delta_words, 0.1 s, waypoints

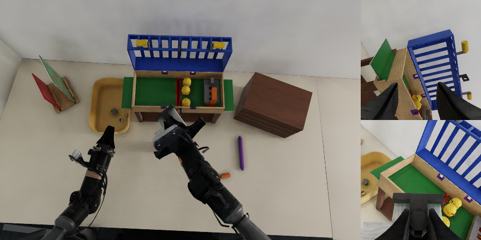R -7 682 189, -38 48 79, 78 -30 55, 18. L -197 748 178, 23 6 97, 29 -96 -1, 37. Camera 1002, 3 96 28, 100 -3 0

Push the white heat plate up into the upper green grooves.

R left 50 up 30 away 60 cw 2 tipleft 4 close 18 L left 40 up 40 away 20 tipnear 2 ccw 5 tipright 12 open 1
